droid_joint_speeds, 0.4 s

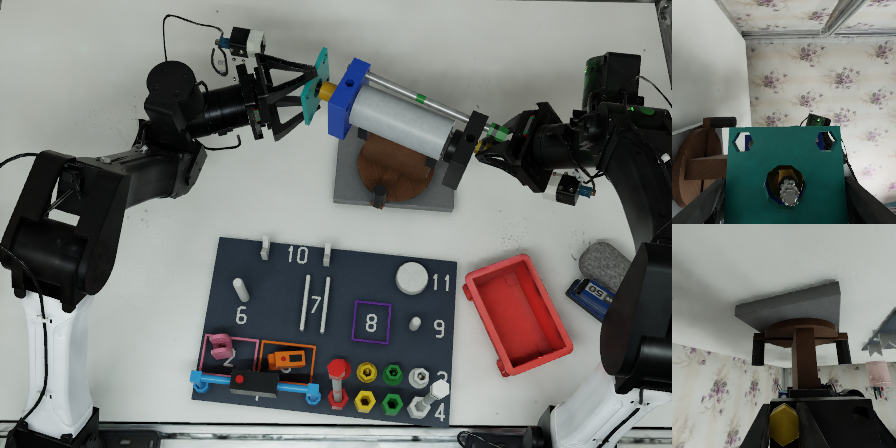R joints -6 107 78 -46 -42 115, 404 -235 123, 28 65 -71, -91 41 1, 17. L joints -16 133 75 59 58 -92, 478 12 152, 27 -96 2, -1 2 100, 79. Camera -23 -23 990, 34 0 -94, 1 -100 1

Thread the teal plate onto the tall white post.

[0.00, 0.00, 0.00, 0.00, 0.00, 0.00, 1.00, 0.10, 0.02, 0.04, -0.01, 0.10, 0.00, 0.58]
